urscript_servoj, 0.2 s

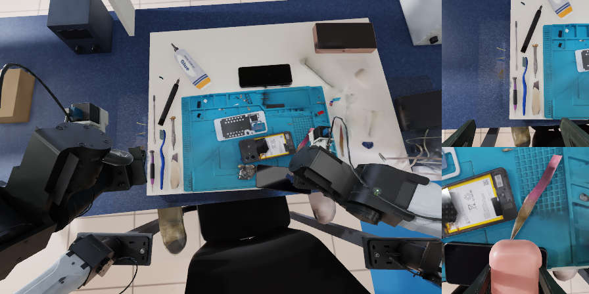R joints 59 102 68 -45 15 61, 224 -118 62, 32 3 -95, -6 -100 -5, 45. L joints -33 63 63 -67 -17 -36, 226 309 202, 48 3 -88, 9 -100 1, 91. Camera 160 100 608, 22 1 -98, 1 -100 -1
servoj([1.0214, 1.7772, 1.1902, -0.7865, 0.2604, 1.0608]) # right
rq_move(131) # right
servoj([-0.5824, 1.1047, 1.1063, -1.1677, -0.2939, -0.6200]) # left
rq_move(2) # left

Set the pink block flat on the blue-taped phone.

servoj([1.0792, 1.7900, 1.2366, -0.7941, 0.3113, 1.1664]) # right
rq_move(255) # right
rq_move(0) # left
